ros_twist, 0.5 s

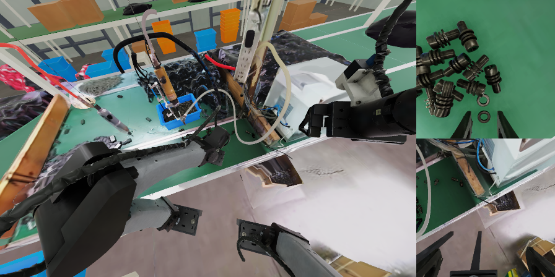R 270 -224 302, 46 -1 -89, 1 -100 2, 93. L 273 57 14, 33 -4 -94, -14 -99 -1, 29. Camera 56 1 550, 50 17 -85, 19 -98 -8

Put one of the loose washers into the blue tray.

right_twist: {linear: {x: 0.000, y: 0.000, z: 0.000}, angular: {x: 0.00, y: 0.00, z: 0.00}}
right_gripper: {position: 0.093}
left_twist: {linear: {x: 0.019, y: -0.009, z: 0.077}, angular: {x: -0.14, y: -0.25, z: 0.00}}
left_gripper: {position: 0.000}
